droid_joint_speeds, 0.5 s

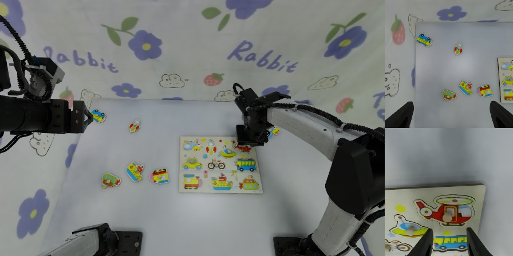R joints 25 117 88 -63 0 25, 340 -147 41, -3 -1 -100, 0 -100 1, 41. L joints 12 76 98 -83 6 11, 277 353 311, 50 0 -87, 0 -100 0, 94. Camera 56 50 678, 48 1 -88, 3 -100 0

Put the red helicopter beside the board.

[0.01, 0.03, -0.03, 0.06, 0.00, 0.01, 0.57, 0.00, 0.00, 0.00, 0.00, 0.00, 0.00, 0.00]
